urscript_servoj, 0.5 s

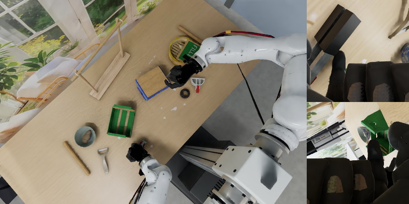R joints -36 -22 7 -95 -96 -4 -55, 420 -149 207, 33 33 -88, -5 -93 -37, 17, tips -2 -138 175, 3 -175 180, 3 -140 115, 13 -136 104, 23 -130 90. L joints 72 -28 -11 -117 85 43 -36, 312 224 29, -5 11 -99, 100 6 -4, 33, tips -31 130 184, -29 185 186, -9 137 114, 2 136 103, 13 133 91. Camera 287 129 1130, 12 -16 -98, -75 -66 1
servoj([-0.6335, -0.3888, 0.1211, -1.6512, -1.6745, -0.0767, -0.9627]) # right
rq_move(208) # right
set_thumb([-0.002, -0.138, 0.175]) # right
set_index([0.003, -0.175, 0.180]) # right
set_middle([0.003, -0.140, 0.115]) # right
set_ring([0.013, -0.136, 0.104]) # right
set_little([0.023, -0.130, 0.090]) # right
servoj([1.2489, -0.4896, -0.1838, -2.0472, 1.4748, 0.7487, -0.6360]) # left
rq_move(164) # left
set_thumb([-0.031, 0.130, 0.184]) # left
set_index([-0.029, 0.185, 0.186]) # left
set_middle([-0.009, 0.137, 0.114]) # left
set_ring([0.002, 0.136, 0.103]) # left
set_little([0.013, 0.133, 0.091]) # left

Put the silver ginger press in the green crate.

rq_move(200) # right
set_thumb([-0.001, -0.138, 0.175]) # right
set_index([0.003, -0.175, 0.179]) # right
servoj([1.3191, -0.5297, -0.2404, -1.9860, 1.4844, 0.7325, -0.5987]) # left
rq_move(168) # left
